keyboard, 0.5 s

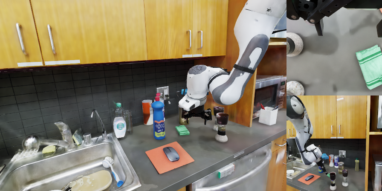R 272 337 726, 15 90 42, -94 -1 35, 87. Camera 441, -2 21 98, 100 8 0

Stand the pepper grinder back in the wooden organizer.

> d79 f7 s36 i9 e6 l5 x1
